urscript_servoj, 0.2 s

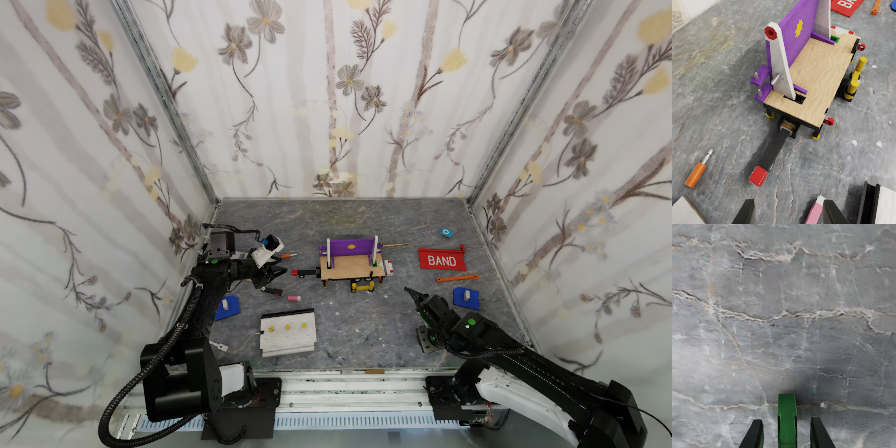R joints 40 48 27 -53 7 27, 132 -220 47, 26 6 -96, 22 -98 0, 26. L joints 8 74 51 -35 50 51, 304 218 176, 42 -71 -57, -86 -51 0, 37. Camera -127 63 893, 64 -2 -77, -1 -100 1
servoj([0.6990, 0.8413, 0.4671, -0.9278, 0.1270, 0.4677]) # right
rq_move(184) # right
servoj([0.1362, 1.2862, 0.8929, -0.6189, 0.8666, 0.8830]) # left
rq_move(154) # left

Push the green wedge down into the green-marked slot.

servoj([0.6976, 0.8413, 0.4671, -0.9276, 0.1243, 0.4640]) # right
rq_move(225) # right
rq_move(152) # left
